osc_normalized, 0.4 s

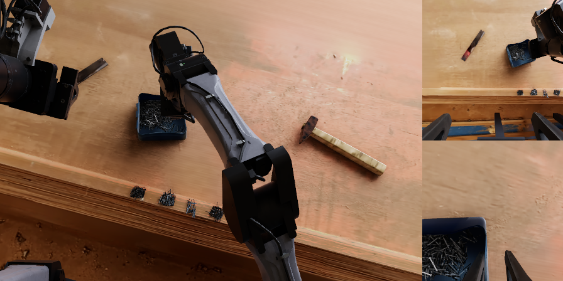R 444 89 39, 32 -1 -95, 28 -96 10, 25. L 268 272 322, 48 -1 -88, 0 -100 2, 92. Camera -2 -3 872, 42 3 -91, 24 -97 8

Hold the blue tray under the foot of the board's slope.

[0.004, 0.006, -0.020, -0.002, 0.004, 0.002, 0.85, 0.000, 0.000, 0.000, 0.000, 0.000, 0.000, -1.00]
